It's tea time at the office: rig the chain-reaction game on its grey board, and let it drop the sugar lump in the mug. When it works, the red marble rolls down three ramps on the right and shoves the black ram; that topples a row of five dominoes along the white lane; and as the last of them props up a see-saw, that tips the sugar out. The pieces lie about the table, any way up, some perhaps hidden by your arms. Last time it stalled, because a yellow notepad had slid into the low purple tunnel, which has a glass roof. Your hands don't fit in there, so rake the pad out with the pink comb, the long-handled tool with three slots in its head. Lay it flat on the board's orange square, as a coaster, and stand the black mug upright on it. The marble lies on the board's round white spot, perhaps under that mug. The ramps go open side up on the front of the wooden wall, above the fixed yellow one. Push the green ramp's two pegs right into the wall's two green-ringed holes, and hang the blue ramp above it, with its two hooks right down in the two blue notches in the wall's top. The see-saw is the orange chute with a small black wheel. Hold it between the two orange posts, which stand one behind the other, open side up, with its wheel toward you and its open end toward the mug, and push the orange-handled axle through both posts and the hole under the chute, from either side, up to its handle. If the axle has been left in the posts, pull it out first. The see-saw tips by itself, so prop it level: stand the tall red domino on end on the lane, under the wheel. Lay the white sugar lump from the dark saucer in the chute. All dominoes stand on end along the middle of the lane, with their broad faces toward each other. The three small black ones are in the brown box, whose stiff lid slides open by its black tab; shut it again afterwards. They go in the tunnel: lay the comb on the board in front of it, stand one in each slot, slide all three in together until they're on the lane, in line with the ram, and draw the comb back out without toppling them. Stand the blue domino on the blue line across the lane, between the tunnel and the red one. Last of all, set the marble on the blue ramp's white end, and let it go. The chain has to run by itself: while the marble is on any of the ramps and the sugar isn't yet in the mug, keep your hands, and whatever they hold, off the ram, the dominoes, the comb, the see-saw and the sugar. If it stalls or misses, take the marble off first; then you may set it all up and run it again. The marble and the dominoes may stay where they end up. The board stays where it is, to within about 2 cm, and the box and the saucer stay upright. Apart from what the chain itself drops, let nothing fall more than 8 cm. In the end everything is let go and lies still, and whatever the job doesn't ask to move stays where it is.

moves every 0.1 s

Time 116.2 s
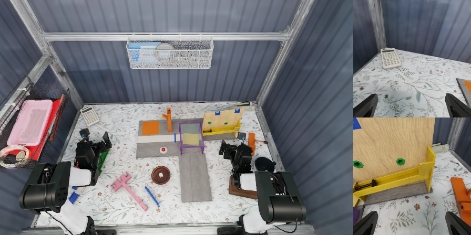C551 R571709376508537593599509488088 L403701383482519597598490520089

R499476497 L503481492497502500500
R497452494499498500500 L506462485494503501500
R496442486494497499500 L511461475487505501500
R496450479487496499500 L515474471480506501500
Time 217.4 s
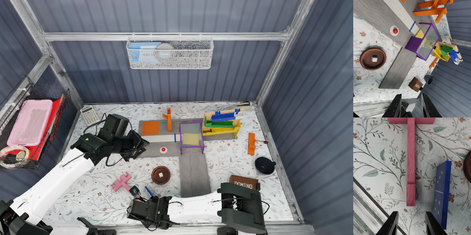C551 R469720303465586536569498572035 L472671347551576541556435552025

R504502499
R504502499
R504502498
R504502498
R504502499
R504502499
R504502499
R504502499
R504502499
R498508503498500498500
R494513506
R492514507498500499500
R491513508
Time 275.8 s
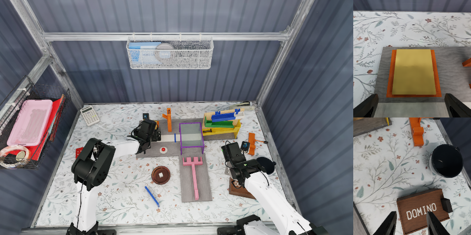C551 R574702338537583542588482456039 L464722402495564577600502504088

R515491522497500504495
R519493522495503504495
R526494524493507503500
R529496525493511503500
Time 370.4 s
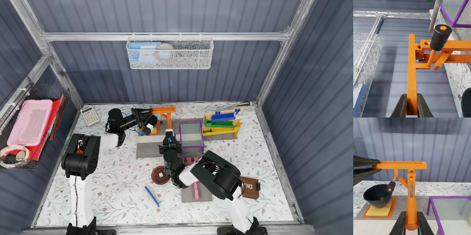C551 R494696382496501600600499504013 L471689410584501554500600499012

L500492500
L500495500
L500498500
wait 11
L500502500
L500505500
L500506500
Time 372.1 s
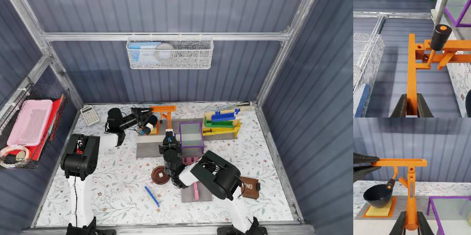C551 R494696382496501600600499504013 L471687410584499554500600501012

L500507500
L500507500
L500508500
L500509500
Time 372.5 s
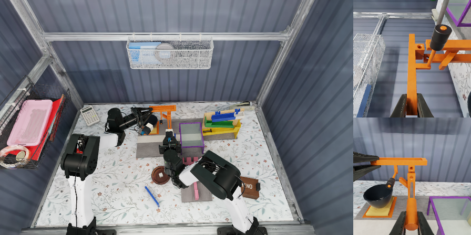C551 R494696382496501600600499504013 L471687410584499554500600502012

L500509500
L500509500
L500509500
L500509500
L500509500
L500509500
L500510500
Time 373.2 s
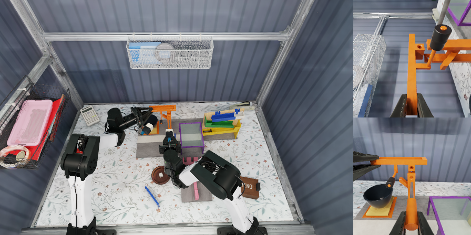C551 R494696382496501600600499504013 L471686410584498554501600503012

L500510500
L500510500
L500510500
L500510500
L500510500
L500509500
L500508500
L500505500
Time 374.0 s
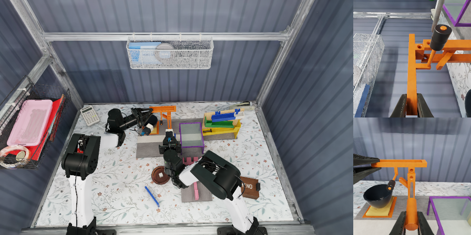C551 R494696382496501600600499504013 L471688410584499554500600501012

L500502500
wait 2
L500503500501500500490
L500506500
L500507499
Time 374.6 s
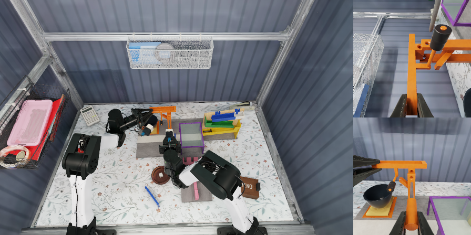C551 R494696382496501600600499504013 L471689410584499554500600501012

L500508500
L499507500
L499505501
L500503500
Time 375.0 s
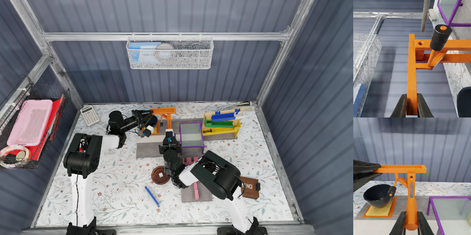C551 R494696382496501600600499504013 L471692410584499554500600501012

hold
hold
hold
hold
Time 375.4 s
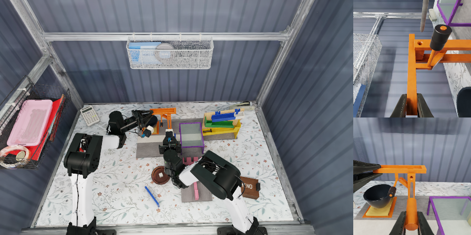C551 R494696382496501600600499504013 L471692410584499554500600502012

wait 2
R499502505
R498503509500499500490
R498504511
R496506512
